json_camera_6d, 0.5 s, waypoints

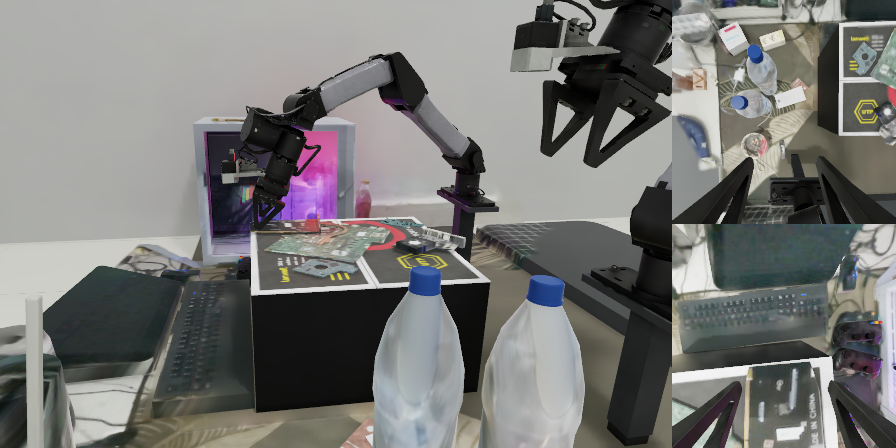R -162 -16 980, -41 88 24, -7 -30 95, 91. L 251 -81 488, -42 88 20, -16 -29 94, 68. Camera 507, 1 -96 -29
{"right": {"position": [-0.162, -0.016, 0.980], "rotation": [-0.911, -0.370, -0.181, -0.070, -0.295, 0.953], "gripper": 0.091}, "left": {"position": [0.251, -0.081, 0.488], "rotation": [-0.893, -0.365, -0.263, -0.159, -0.292, 0.943], "gripper": 0.068}}

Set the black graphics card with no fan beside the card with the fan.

{"right": {"position": [-0.160, -0.005, 0.982], "rotation": [-0.906, -0.382, -0.183, -0.069, -0.293, 0.954], "gripper": 0.092}, "left": {"position": [0.251, -0.081, 0.488], "rotation": [-0.893, -0.365, -0.263, -0.159, -0.292, 0.943], "gripper": 0.069}}
